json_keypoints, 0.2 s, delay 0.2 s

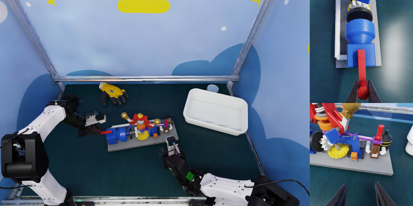R 243 -121 94, 87 28 -41, 30 -95 -1, 43. L 324 218 118, 6 -57 -82, -99 -12 1, 16. Camera -125 -58 883, 64 -1 -77, -1 -100 0
{"right": {"points": [138.9, -155.2, 144.1, 233.3, -91.7, 94.6, 252.3, -151.3, 94.0]}, "left": {"points": [316.8, 286.9, 216.2, 306.2, 216.0, 118.2, 341.7, 220.4, 117.8]}}

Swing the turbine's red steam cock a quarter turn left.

{"right": {"points": [138.8, -155.2, 143.9, 233.1, -91.2, 94.6, 252.4, -151.7, 94.0]}, "left": {"points": [293.0, 280.1, 216.6, 304.8, 211.8, 118.1, 323.7, 218.3, 117.9]}}
